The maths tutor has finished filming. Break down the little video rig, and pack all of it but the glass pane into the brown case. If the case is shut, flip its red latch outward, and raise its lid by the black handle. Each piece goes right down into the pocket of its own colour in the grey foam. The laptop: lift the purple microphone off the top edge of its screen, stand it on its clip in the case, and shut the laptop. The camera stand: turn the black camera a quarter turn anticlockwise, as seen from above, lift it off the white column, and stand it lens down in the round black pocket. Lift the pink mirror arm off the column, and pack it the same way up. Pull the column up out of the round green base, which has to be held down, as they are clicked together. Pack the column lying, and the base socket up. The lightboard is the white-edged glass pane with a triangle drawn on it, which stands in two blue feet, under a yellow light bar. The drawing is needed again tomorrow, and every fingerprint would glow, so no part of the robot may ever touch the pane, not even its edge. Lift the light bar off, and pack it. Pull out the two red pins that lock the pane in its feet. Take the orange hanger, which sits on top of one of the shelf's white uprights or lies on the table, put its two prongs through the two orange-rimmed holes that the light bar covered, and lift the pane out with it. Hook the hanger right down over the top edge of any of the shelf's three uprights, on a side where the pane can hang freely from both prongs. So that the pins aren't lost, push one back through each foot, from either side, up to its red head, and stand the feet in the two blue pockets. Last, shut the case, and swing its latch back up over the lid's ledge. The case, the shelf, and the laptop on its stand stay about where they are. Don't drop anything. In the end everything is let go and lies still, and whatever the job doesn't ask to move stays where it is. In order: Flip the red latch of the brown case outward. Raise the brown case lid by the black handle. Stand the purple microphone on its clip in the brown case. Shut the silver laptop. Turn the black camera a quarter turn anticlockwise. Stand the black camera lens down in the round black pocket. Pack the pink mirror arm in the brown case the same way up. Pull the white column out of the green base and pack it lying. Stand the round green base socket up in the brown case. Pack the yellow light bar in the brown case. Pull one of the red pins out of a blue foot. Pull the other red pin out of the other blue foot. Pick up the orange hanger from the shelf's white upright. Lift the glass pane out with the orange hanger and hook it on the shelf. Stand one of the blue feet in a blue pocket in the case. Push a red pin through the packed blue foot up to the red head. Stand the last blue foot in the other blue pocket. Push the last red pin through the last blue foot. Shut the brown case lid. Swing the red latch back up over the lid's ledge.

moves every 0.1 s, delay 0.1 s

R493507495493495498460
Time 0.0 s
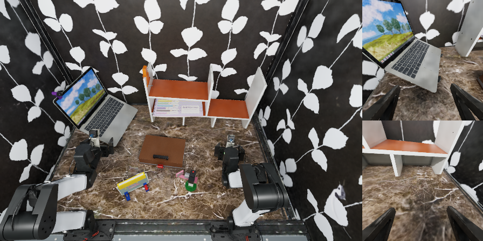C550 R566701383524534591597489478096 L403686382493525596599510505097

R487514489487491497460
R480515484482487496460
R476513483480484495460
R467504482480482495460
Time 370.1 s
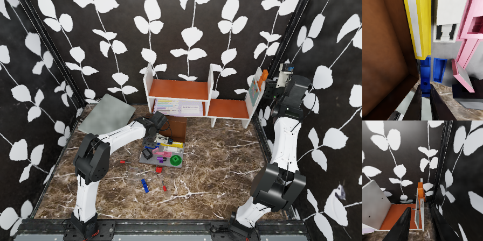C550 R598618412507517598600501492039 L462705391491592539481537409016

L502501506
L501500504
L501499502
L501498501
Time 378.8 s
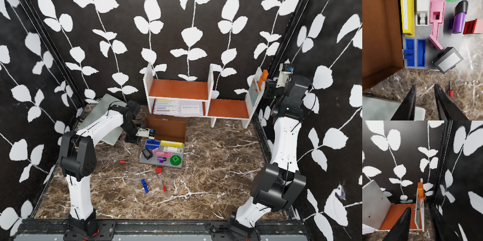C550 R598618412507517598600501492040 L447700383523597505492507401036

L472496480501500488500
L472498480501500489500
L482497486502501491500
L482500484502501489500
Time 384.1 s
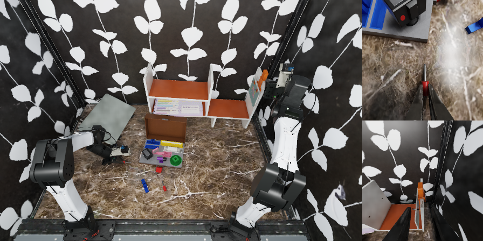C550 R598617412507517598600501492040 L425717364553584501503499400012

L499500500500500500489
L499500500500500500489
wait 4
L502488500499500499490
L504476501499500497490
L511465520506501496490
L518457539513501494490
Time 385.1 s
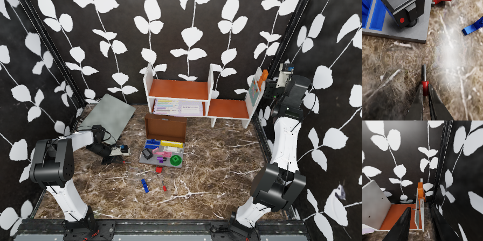C550 R598617412507517598600501492040 L426715364554584499503497400012

L525465547515502493490
L528476546513503493490
L524490537509502494490
L524500537507501494490
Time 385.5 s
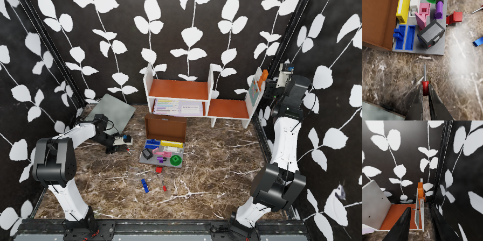C550 R598617412507517598600501492040 L432706377557582508499511401012

L524503537508500494490
L524501539510500493490
L520498533509500494490
L518499528508500494490
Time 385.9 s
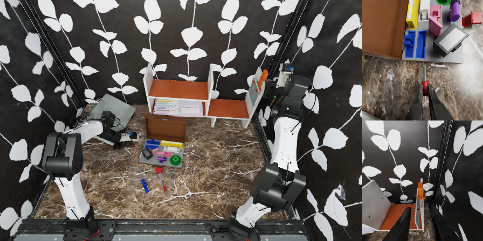C550 R598617412507517598600501492040 L438709386560579511497516401012

L518499524507500495490
L518501520506500495490
L517501517505500496490
L514499516505500496490
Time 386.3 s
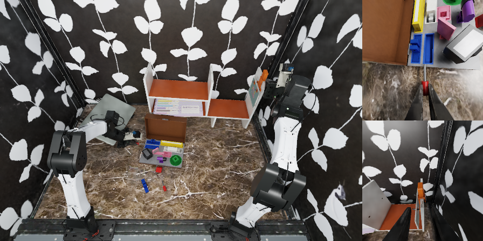C550 R598617412507517598600501492040 L442712389562577512496519402012

L512498516505500496490
L512498516505500496490
L512498516504500496490
L513498515504500496490
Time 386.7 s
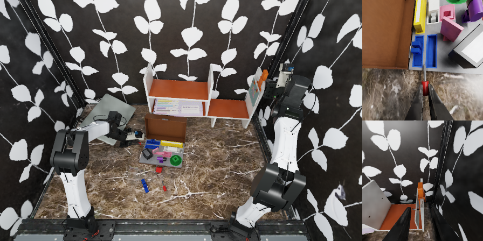C550 R598617412507517598600501492040 L444713391563577513495521402012

L510497513504500496490
L508496510503500497490
L506496509503499497490
L506496509503499497490
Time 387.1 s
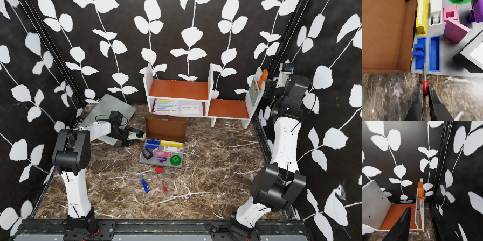C550 R598617412507517598600501492040 L445713392564576514495522403012

L506496508502499497490
L505496507502499498490
L505497506
L503497505
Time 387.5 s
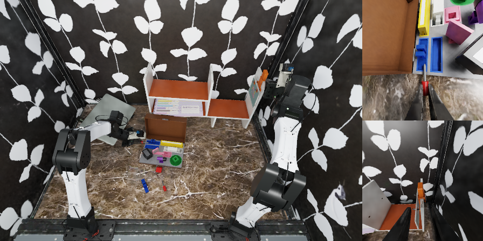C550 R598617412507517598600501492040 L446713393564575515496523403012

L502497504
L500498502
hold
hold
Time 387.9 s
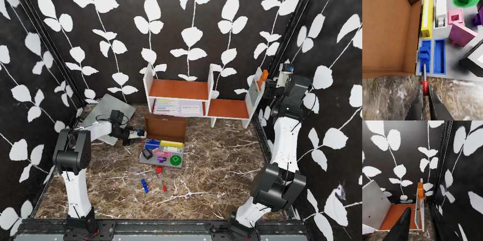C550 R598617412507517598600501492040 L447712394565574516497524403012

hold
L501499500501504500490
L503497501502507501490
L502498500501506501490
L501500497500505501490
L501502493499503501490
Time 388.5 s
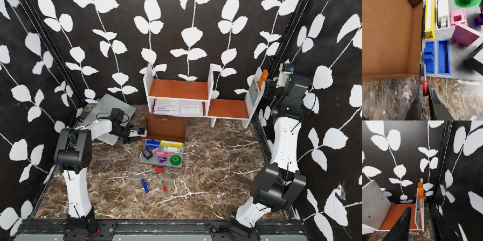C550 R598617412507517598600501492040 L447711397566574516494527404012

L501503493499503501490
L500503494
L500502495
L500502495
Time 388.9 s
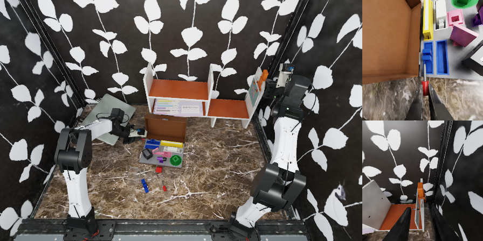C550 R598617412507517598600501492040 L447711396566574515492527404012

L500502497
L500501498
hold
hold
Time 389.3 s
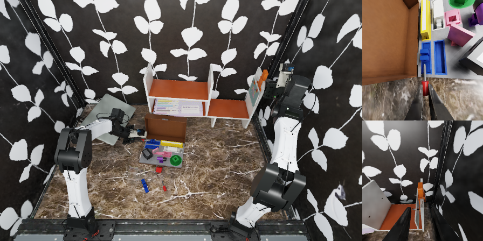C550 R598617412507517598600501492040 L447711395566574514491527404012

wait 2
L500502499
L501503498
L501503498
L500502498
L500502498
L499502498
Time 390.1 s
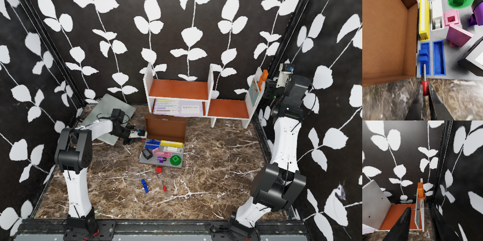C550 R598617412507517598600501492040 L448712395566574513490526404012

L499501499
hold
hold
L500499501
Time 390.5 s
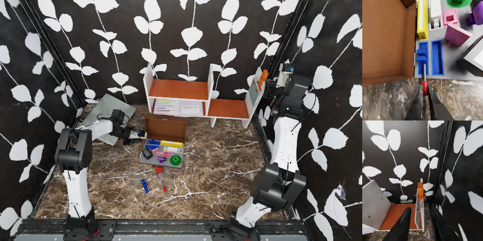C550 R598617412507517598600501492040 L448712394565575513490525404012

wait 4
L500497501
L501496502
L501496502
L501496502
L501496503
L501496503
L501496503
L500496503
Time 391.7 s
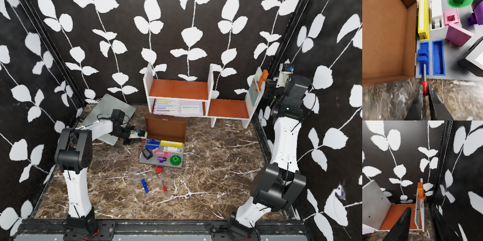C550 R598617412507517598600501492040 L448712394566574514490526404012

L500498502
hold
hold
hold
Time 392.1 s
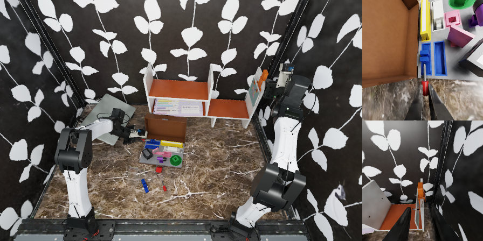C550 R598617412507517598600501492040 L448711395566574514490527404012

hold
L500502499
L501503498
L501503498
L501503498
L500503497
L499503497
L499503497
L499503497
L499503497
L499502498
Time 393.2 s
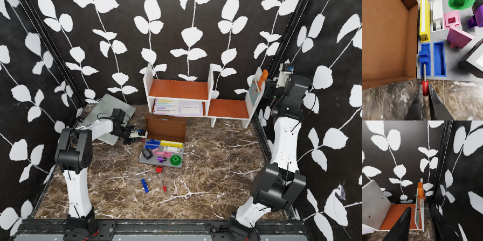C550 R598617412507517598600501492040 L448712395566574513490526404012

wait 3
L502499501500501500490
L504498502
L506497502501502500490
L507497502
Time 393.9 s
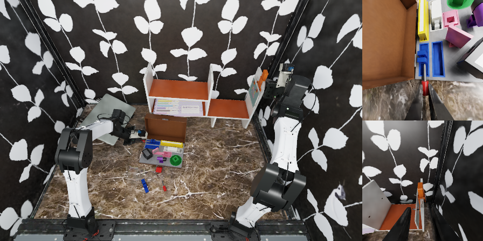C550 R598617412507517598600501492040 L449712394566574513490525404012

L506497503
L504497503
L504497503
L504497503
L504497503
L504497503
L504497503
